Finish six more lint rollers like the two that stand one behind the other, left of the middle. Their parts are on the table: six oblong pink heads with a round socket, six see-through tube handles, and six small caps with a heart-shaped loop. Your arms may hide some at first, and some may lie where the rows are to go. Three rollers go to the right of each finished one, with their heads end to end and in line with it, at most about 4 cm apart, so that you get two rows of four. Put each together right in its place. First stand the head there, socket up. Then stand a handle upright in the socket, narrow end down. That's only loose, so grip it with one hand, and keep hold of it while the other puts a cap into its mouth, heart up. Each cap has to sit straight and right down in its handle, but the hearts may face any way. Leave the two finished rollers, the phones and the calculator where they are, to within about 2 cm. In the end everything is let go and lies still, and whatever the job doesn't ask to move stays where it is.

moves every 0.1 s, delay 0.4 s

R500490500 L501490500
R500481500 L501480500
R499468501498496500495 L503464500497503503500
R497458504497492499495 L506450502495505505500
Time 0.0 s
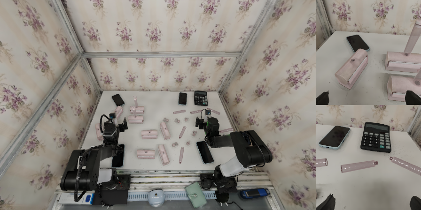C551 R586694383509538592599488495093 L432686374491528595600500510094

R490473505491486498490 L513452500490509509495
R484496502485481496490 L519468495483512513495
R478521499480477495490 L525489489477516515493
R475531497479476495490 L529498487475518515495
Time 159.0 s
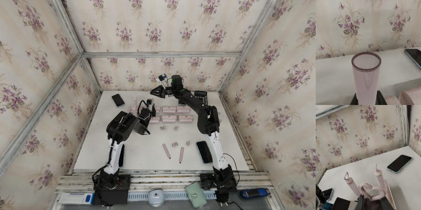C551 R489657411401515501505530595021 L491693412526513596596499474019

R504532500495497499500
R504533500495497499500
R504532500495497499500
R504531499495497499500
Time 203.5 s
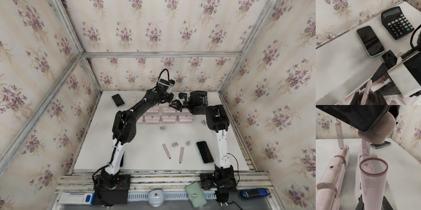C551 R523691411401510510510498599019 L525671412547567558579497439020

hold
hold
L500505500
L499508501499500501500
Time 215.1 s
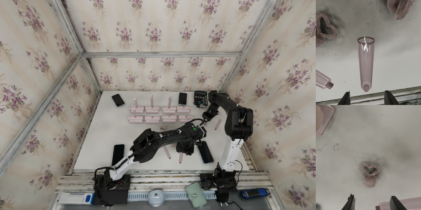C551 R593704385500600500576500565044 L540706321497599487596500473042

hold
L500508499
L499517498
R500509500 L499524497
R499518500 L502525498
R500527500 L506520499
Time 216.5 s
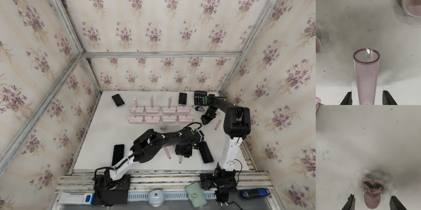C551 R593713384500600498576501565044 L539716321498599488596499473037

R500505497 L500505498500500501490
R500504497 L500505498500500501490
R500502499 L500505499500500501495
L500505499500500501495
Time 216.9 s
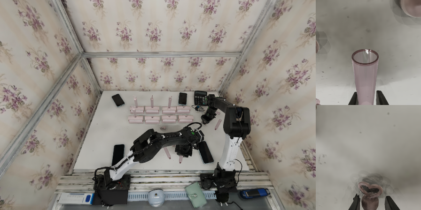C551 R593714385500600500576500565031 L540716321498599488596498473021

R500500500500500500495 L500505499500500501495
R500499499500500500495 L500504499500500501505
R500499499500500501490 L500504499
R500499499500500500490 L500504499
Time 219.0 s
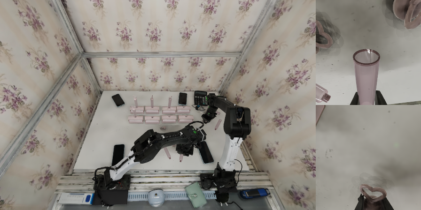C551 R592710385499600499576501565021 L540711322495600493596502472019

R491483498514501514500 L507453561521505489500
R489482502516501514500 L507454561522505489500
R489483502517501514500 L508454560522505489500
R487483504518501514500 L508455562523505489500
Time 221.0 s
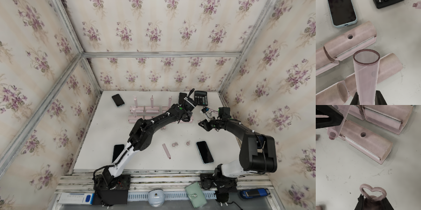C551 R574695371449572548579516559021 L550691389528578556587503452019

R476466513522499515500 L507458543523501490500
R477463515523499515500 L503460537522501490500
R479460517523499514500 L499460533521501490500
R481465513521499512500 L496461529519500490500
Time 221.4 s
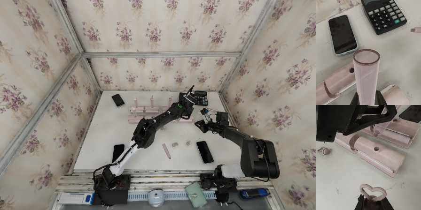C551 R567693371441558556577519560021 L556690401534568565585506448019

R484469513519499511500 L493459526517499491500
R486472512517499510500 L495452525516499490500
R487474511515499509500 L495450523515499490500
R490475509514498507500 L495451521513499491500
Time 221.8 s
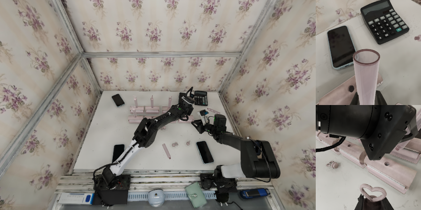C551 R561690372436543563576521562021 L558695407538561570584509446019

R491476509513499506500 L493454520512499492500
R492478508512499505500 L492456520511499493500
R491481506511499505500 L491459520511499493500
R494482506510499504500 L492459519510499493500
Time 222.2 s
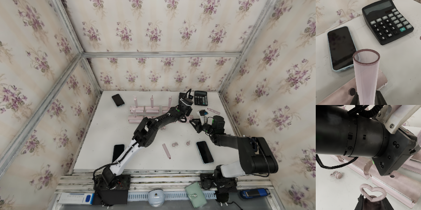C551 R558688373433533567574521563021 L558697409539557572584510446019

R496483505510499503500 L492459518510499494500
R497483505509499502500 L492459516509499494500
R497485504508499502500 L493459516509499494500
R497486504508499502500 L493459516509499494500
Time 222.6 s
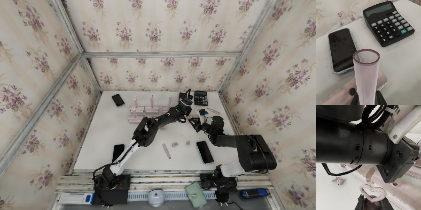C551 R557686374432528568573522565021 L558697410540556573584510446019

R497488503507499501500 L492459515509499495500
R498490502505499501500 L493461514509498495500
R498492501504499500500 L496463510508499495500
R499495500 L501465505506500495500
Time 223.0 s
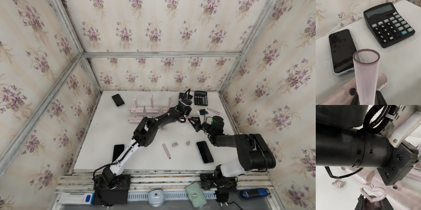C551 R556684375432525569573521565021 L558697411540555573584510446019

R499497500 L503471501505500496500
L503482499503500498500
L502495499
L501504498
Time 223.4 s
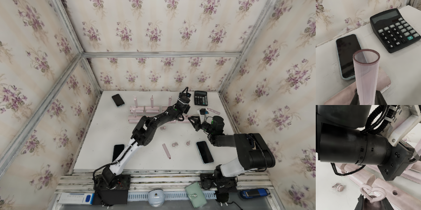C551 R556682375431521569572518566021 L555694415540551576585511448019

L501506499
L500506499
L499506500
L500506500
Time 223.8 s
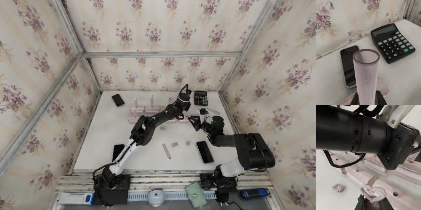C551 R556682375431521569572518567021 L556686416542546578585510448019

L500506500
L500506500
L500505500
L500505500
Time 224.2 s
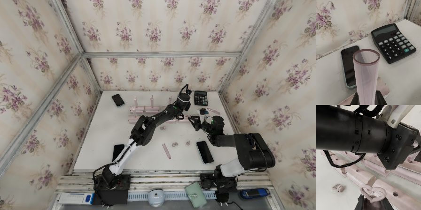C551 R556682375431521569572518567021 L555686416542546578585510449019

L500504500
L500504500
L501504500
R500507501500498500500 L501496499
R500514501501496501500 L502488499
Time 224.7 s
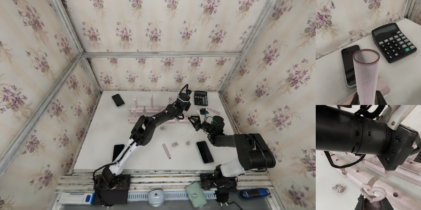C551 R556681375431521569572518567021 L555686416541547578585510449019

R499517501501495501500 L499486495
R499515501501495501500 L497487491
R500507500503496501500 L495492488
R502502501504497501500 L496490489
R503502501503498500500 L497484487
R503502501 L497479487
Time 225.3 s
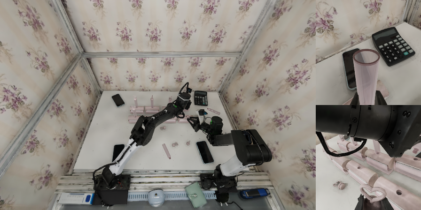C551 R554686375428522566569519569021 L555683416542546578585510449019

R503502501 L496479485
R504502502 L497478486502500497500
R504502502 L497478487502500496500
R504503502 L499478489503500496500
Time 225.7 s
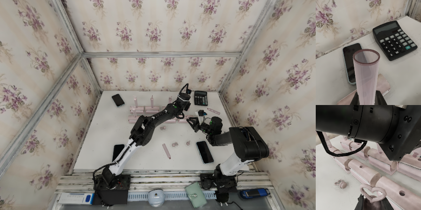C551 R553686375426520564567518572021 L554685414540549577585511449019

R502502501 L500478492503500496500
L501479494503500496500
L501480495503500496500
L501481495502500496500
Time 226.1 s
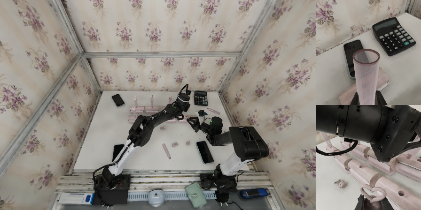C551 R554686375426519564567517572021 L552685411539551577585512448019

L501481495502500496500
L502482496502500496500
L502487497502500497500
L501495499
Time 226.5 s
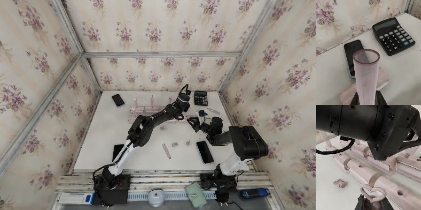C551 R554687375425519564567517573021 L552684411539551577585512449019

L500503500
L499507500
L499506500
L499506500
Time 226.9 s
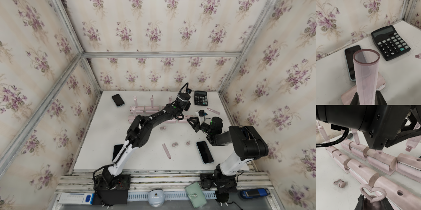C551 R554687375426519564567517573021 L553678410541547578585510449019

L499505500
L499504500
L500504501
L500502501
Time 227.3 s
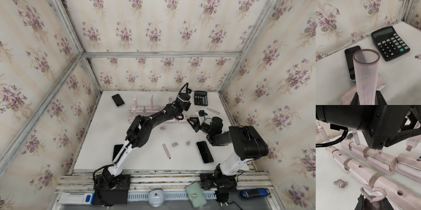C551 R554687375426519564567517573021 L553678409541547578585510449019

hold
hold
hold
hold
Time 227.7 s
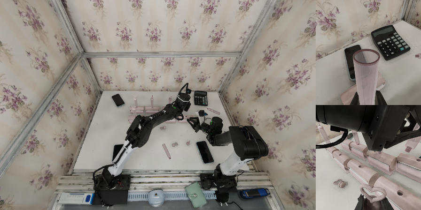C551 R554687375426519564567517573021 L552679409541547578585510449019

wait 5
L495501496497501502500
L489501491494501504500
L480502480489502507500
L473500469485503509500
L468497460482504510500
L466496458480503510500
L471500464483503509500
L469512463481502510500
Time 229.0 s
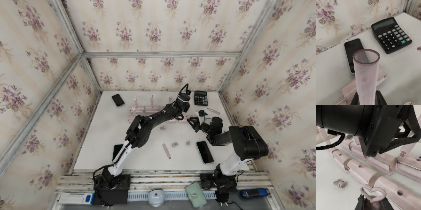C551 R554687375426519564567517573021 L550682407539554575584512448019

L466521461479502512500
L468521464480502511500
L466519462480502511500
L464516460480501511500
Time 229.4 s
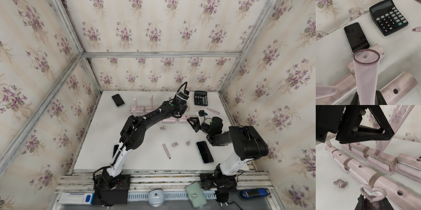C551 R554687375426519564567517573021 L543678397536567566582512444019

L467514462481501509500
L466515460480501510500
L464517458479501510500
L466517460481500510500
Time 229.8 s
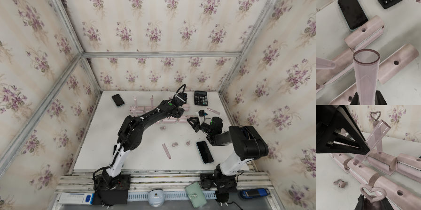C551 R554687375426519564567517573021 L536684388529580553580511440019

L464518458480500511500
L464517456479500511500
L465516458480500510500
L463517456479499510500
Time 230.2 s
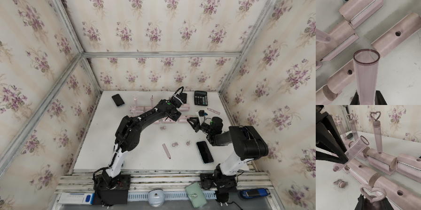C551 R554687375426519564567517573021 L528687380522589540578509438019

L461517454479499511500
L462517455479498511500
L462520454479498511500
L462524455478498511500
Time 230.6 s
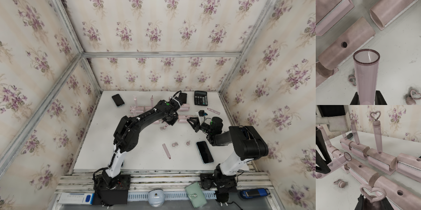C551 R554687375426519564567517573021 L521692371513596526577506436019

L465523459480498511500
L471528466481498510500
L477535472482498509500
L481541476485498508500
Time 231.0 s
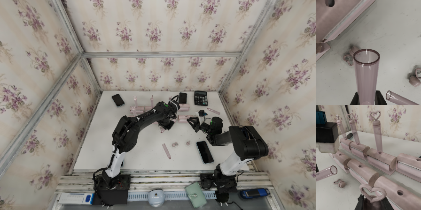C551 R554687375426519564567517573021 L513698361504599511577504436019

L483546480487498507500
L485540482489499506500
L488531485491499505500
L489521487492499504500
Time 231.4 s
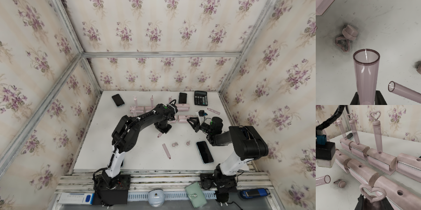C551 R554687375426519564567517573021 L509703356499600501577502436019

L488517486492499504500
L486515484491499505514
L485514483491499505514
L485514483491499506510
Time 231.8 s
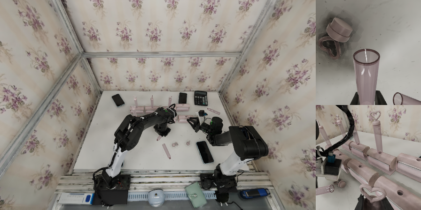C551 R554687375426519564567517573021 L508712355497600497577501436019

L485514483491499506500
L488496485492499505500
L492476489494500504500
L498459493497502502500
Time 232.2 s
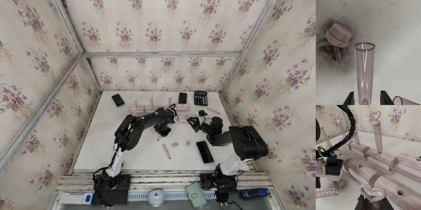C551 R554687375426519564567517573021 L508713355498600498577501436032

L504448499500503500500
L515453491501510499505
L523460482501517498505
L531472475502522498507
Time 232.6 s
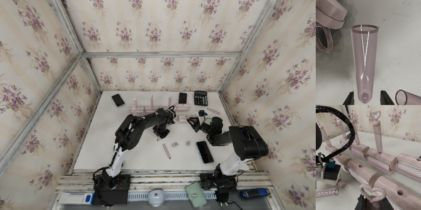C551 R554687375426519564567517573021 L505713352493599491577500437032

L537481471502526498500
L537490474503525497500
L533496480503522497500
L523501488502517498500
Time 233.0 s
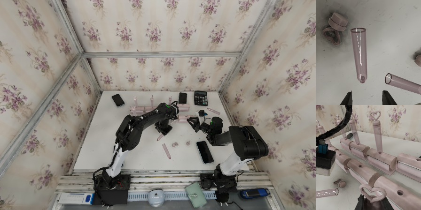C551 R554687375426519564567517573021 L510702352494600493573499431038

L521505493502514498500
L520504496503512497500
L521504496503511496500
L521502495503510496500
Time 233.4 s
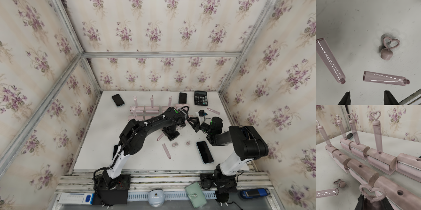C551 R554687375426519564567517573021 L520700343495600495555499416041

L516501497503507497500
L514501498503506497500
L513501498503506497500
L513502497502506498500
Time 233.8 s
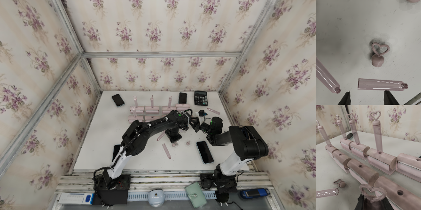C551 R554687375426519564567517573021 L524703341495600496547499412041

L512504495502507498500
L512506495502507499500
L511503496502506499500
L508502497501504499500
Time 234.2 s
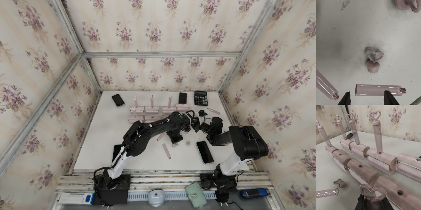C551 R554687375426519564567517573021 L527704341497600497543499410041

L506501498501503499500
L506499498501503499500
L505498499502503499500
L505498499502503499500
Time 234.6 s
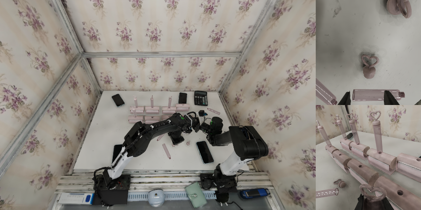C551 R554687375426519564567517573021 L529705340498600498540499408041

L504498499
L503498499
L502498500
hold
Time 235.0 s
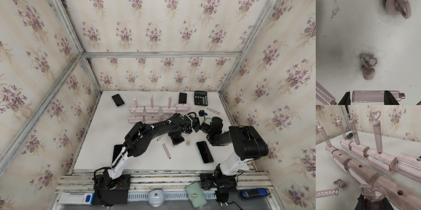C551 R554687375426519564567517573021 L529706340498600498539499408041

hold
hold
hold
R502501499498500498500 L495493505500497501500
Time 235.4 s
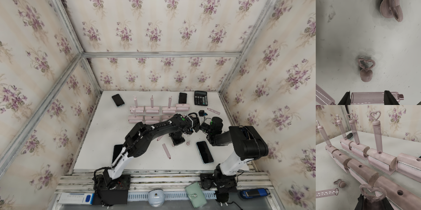C551 R554687375426519564567517573021 L530706339499600498537499407041

R504503498497500495500 L490488509499493501500
R507504496494498489500 L482483515498488502500
R510501495494497485500 L476480519498484502500
R512502493492495481500 L467483525497479503500
R514510488488495478500 L463486527496476504500
R515518484484494476500 L464490525496475504500
R515521480483494476500 L467493524497476503500
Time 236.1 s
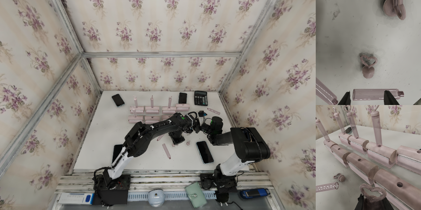C551 R555689374426525563567519572021 L529704340498600498538499408041

R516520478483493476500 L471502519497478503500
R517519476483493476500 L474508516496480503500
R518516476483492476500 L477513512496483503500
R518514477484492476500 L479518509496486503500
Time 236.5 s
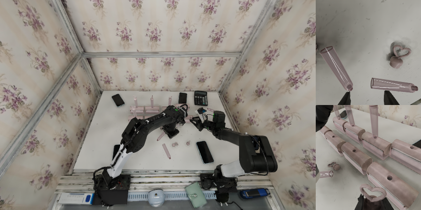C551 R560688375432545558568509573021 L519702350495600495558499419041

R519514477483492476500 L485518503496490503500
R519517476482492476500 L491514501496493502500
R520519475481492476500 L495509499497495501500
R520518475482491476500 L496507499497495501500
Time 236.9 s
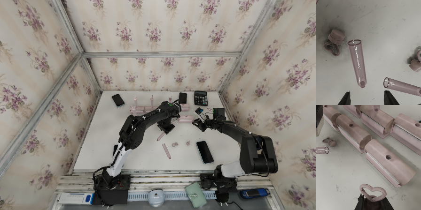C551 R564692372442566547565504576021 L512702356494600494571500430041

R519515475482491476500 L495507499497496501500
R519513475482491476500 L495507499497496501500
R520512476482491477500 L495506499497496501500
R520512475482491477500 L496505498498497501500
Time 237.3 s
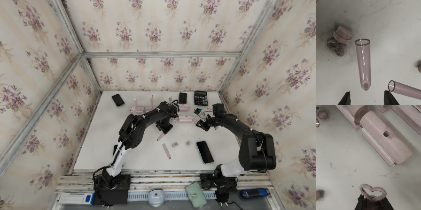C551 R570695369457584534562500578021 L510704357493599492574500432041

R518515477482491477500 L498502498
R516518478482491477500 L499501498
R512524481484492480500
R509528483487493483500
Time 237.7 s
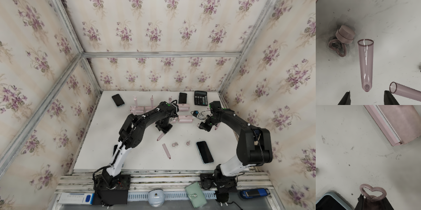C551 R576698366475595520557498582021 L509706357493599491576500435041

R506528486491495489500
R503528489494497493500
R502525489495498496500
R500521490496498498500
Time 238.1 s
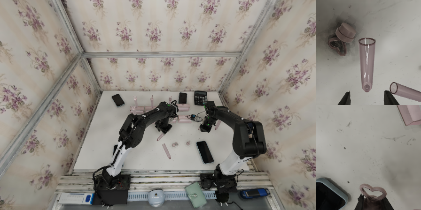C551 R579705363494600506551498586021 L509706357492599490577500436041

R499513491496498499500
R498508491496498499500
R498505490496498499515
R499505489495498499515
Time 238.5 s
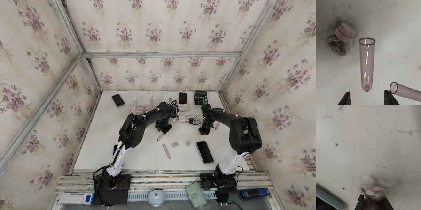C551 R581713362501600502550498587021 L509706357492599490577499436041

R499505488495498499510
R500505487495498499500
R500489488495498499500
R500473490496499500500
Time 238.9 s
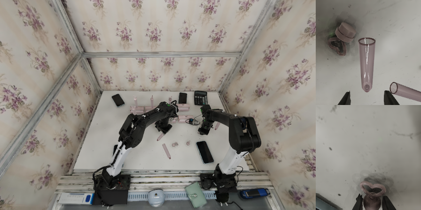C551 R581714363501600503550497587030 L509706357492599490577499436041

R499468493497499500500
R497457500500497503500
R496451502502496505500
R496456500501495506500
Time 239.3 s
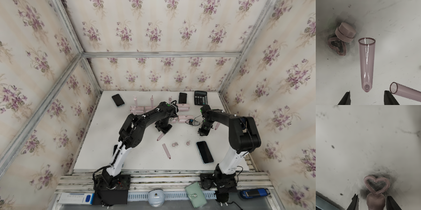C551 R581715361501600500549499587035 L509706357492599490577499436041

R492459508501494510511
R489463515501492513511
R488465522502491514506
R485474527502489516508
